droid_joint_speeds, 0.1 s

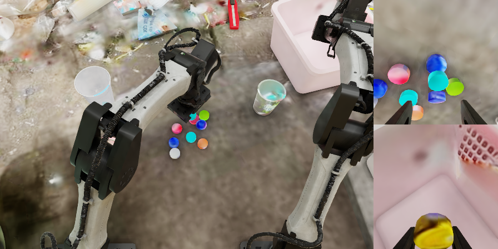R joints -17 138 124 -31 1 0, 611 -423 130, 67 -23 -70, -31 -95 1, 40. L joints -33 125 104 -62 0 -80, 381 -12 69, 11 -6 -99, 73 -67 12, 53. Camera -6 6 817, 41 -1 -91, -1 -100 0

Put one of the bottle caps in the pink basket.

[0.01, 0.35, 0.05, 0.42, 0.01, 0.02, 0.69, 0.03, 0.15, -0.11, 0.37, -0.01, 0.04, 0.43]
